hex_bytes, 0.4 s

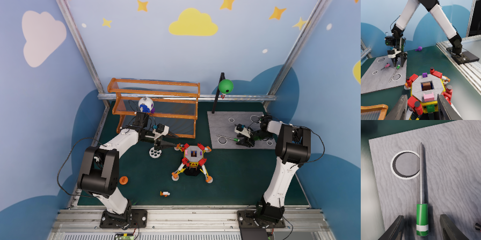R 374 857 560, -61 76 24, 31 -5 95, 48. L -11 662 421, 98 13 -11, -13 13 -98, 42. Camera 882, 2 77 64, 100 -2 0

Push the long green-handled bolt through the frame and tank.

7FC7FA7FF80080080079F8008008008008008008C0
